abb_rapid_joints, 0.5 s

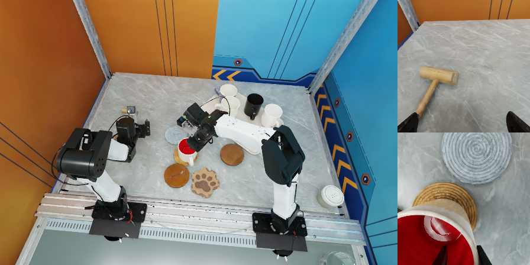R joints 50 112 87 -46 -3 -5, 277 43 74, 17 28 -94, 83 -55 -2, 29. L joints -2 91 20 47 -10 0, 381 321 66, 91 14 -40, 12 -99 -7, 93. Camera -192 10 867, 56 2 -83, 8 -100 3
T_ROB_R: MoveAbsJ [50.2,112.3,86.7,-45.8,-3.2,-5.4], vmax, fine, tool0;
T_ROB_R: g_MoveTo 29.4;
T_ROB_L: MoveAbsJ [-1.9,90.8,20.1,46.9,-9.7,-0.3], vmax, fine, tool0;
T_ROB_L: g_MoveTo 93.0;

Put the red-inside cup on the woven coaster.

T_ROB_R: MoveAbsJ [38.3,109.7,91.4,-43.9,-3.6,-6.0], vmax, fine, tool0;
T_ROB_R: g_MoveTo 30.2;
